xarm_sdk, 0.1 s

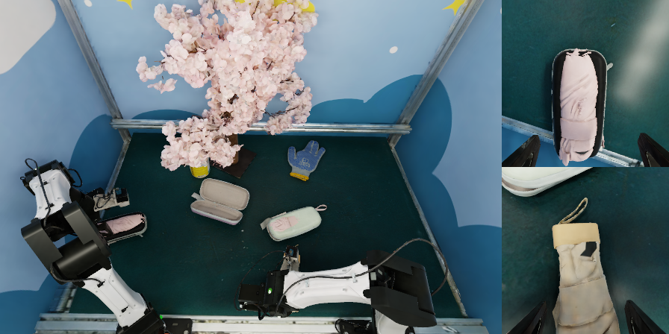R 132 -75 34, 51 -27 -81, -24 -96 17, 76. L 285 481 108, 10 -26 -96, -93 -36 0, 91. Camera -113 63 885, 62 -2 -79, 0 -100 2
right.set_servo_cartesian([132.1, -74.5, 33.8, 168.4, -33.8, -7.8])
right.set_gripper_position(710)
left.set_servo_cartesian([285.3, 481.4, 107.5, 179.8, -15.9, -68.6])
left.set_gripper_position(850)

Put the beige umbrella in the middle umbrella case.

right.set_servo_cartesian([135.9, -79.0, 20.7, 168.1, -34.5, -8.2])
